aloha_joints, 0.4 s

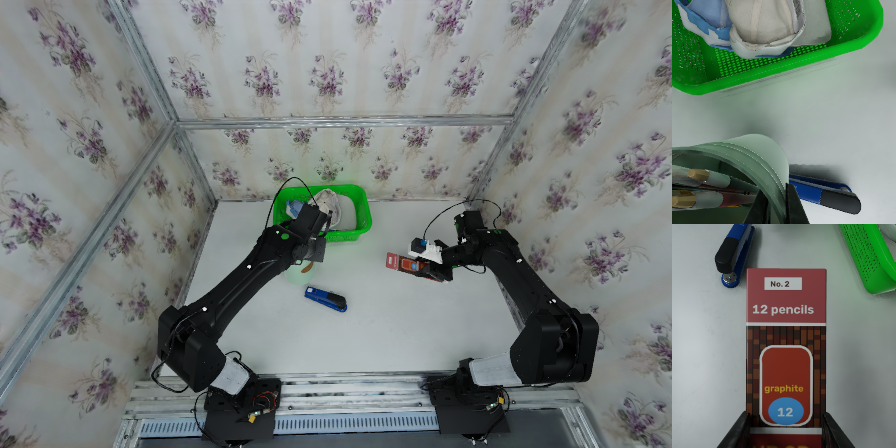R joints 1 83 69 -60 -36 -73, 294 -199 183, 21 60 -78, 97 -21 10, 42. L joints -34 87 83 -53 -13 -19, 339 121 226, 57 -10 -82, -20 -98 -1, 10. Camera -122 61 888, 64 -2 -77, -2 -100 1
[-0.591, 1.523, 1.446, -0.927, -0.225, -0.323, 0.12, 0.021, 1.456, 1.208, -1.055, -0.634, -1.283, 0.47]

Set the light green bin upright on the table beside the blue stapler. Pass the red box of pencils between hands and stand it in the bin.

[-0.735, 1.648, 1.558, -0.918, -0.159, -0.243, 0.06, 0.043, 1.435, 1.227, -0.929, -0.735, -1.116, 0.39]
